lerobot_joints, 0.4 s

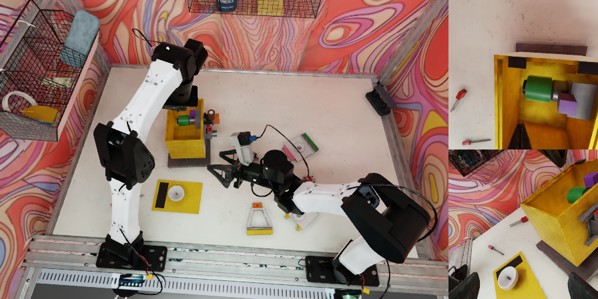R joints 47 96 35 52 -23 25, 254 68 155, 33 93 -14, 80 -36 -48, 78. L joints -20 122 129 -90 -16 -27, 415 202 184, 18 23 -95, 15 -97 -21, 0. Camera -87 24 853, 48 3 -88, 6 -100 0
{"right_j1.pos": 47.3, "right_j2.pos": 95.9, "right_j3.pos": 35.1, "right_j4.pos": 52.4, "right_j5.pos": -23.2, "right_j6.pos": 25.4, "right_grip.pos": 85, "left_j1.pos": -20.2, "left_j2.pos": 122.2, "left_j3.pos": 128.7, "left_j4.pos": -90.3, "left_j5.pos": -16.3, "left_j6.pos": -26.7, "left_grip.pos": 0}

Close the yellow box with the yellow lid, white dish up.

{"right_j1.pos": 50.9, "right_j2.pos": 105.3, "right_j3.pos": 38.1, "right_j4.pos": 56.4, "right_j5.pos": -26.5, "right_j6.pos": 11.3, "right_grip.pos": 85, "left_j1.pos": -20.2, "left_j2.pos": 122.2, "left_j3.pos": 128.7, "left_j4.pos": -90.2, "left_j5.pos": -16.3, "left_j6.pos": -26.7, "left_grip.pos": 0}
